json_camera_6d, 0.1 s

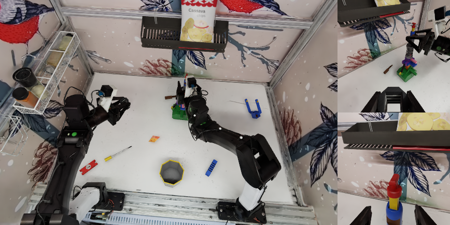R 76 -131 861, -17 -85 50, 99 -13 10, 54. L -173 -40 747, 68 -44 59, 71 60 -37, 31. Camera 935, 1 -53 -85
{"right": {"position": [0.076, -0.131, 0.861], "rotation": [0.016, -0.508, -0.861, 0.986, -0.134, 0.098], "gripper": 0.054}, "left": {"position": [-0.173, -0.040, 0.747], "rotation": [0.193, -0.663, -0.723, 0.707, 0.605, -0.366], "gripper": 0.031}}

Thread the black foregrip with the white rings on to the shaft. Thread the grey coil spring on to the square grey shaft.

{"right": {"position": [0.077, -0.130, 0.859], "rotation": [0.017, -0.509, -0.860, 0.986, -0.134, 0.099], "gripper": 0.054}, "left": {"position": [-0.171, -0.041, 0.747], "rotation": [0.191, -0.666, -0.722, 0.710, 0.601, -0.367], "gripper": 0.000}}
